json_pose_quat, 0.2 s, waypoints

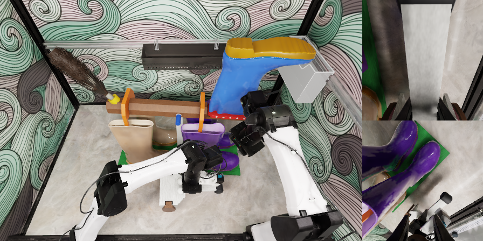R 265 -240 278, 27 15 -95, -78 -54 -31, 33. L 187 -83 109, 0 1 -100, -100 -3 0, 30. Camera -127 -56 888, 64 1 -77, 0 -100 -1
{"right": {"position": [0.265, -0.240, 0.278], "rotation": [0.133, -0.875, 0.459, -0.086], "gripper": 0.033}, "left": {"position": [0.187, -0.083, 0.109], "rotation": [0.003, -0.716, 0.698, 0.004], "gripper": 0.030}}

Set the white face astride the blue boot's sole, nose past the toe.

{"right": {"gripper": 0.034}, "left": {"position": [0.186, -0.085, 0.118], "rotation": [0.002, -0.714, 0.700, -0.002], "gripper": 0.000}}
